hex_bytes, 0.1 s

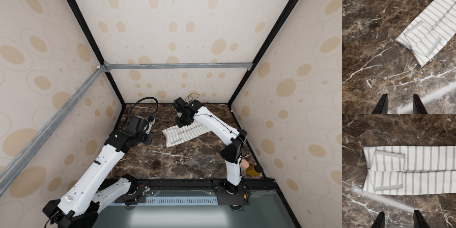R 72 593 404, -11 95 28, 93 0 37, 36. L -129 560 302, 24 82 53, 91 1 -42, 31. Camera 797, 0 77 64, 100 0 0

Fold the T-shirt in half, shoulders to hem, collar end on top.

8007FF7FB8078048089C77FF7FA801800800800A9B
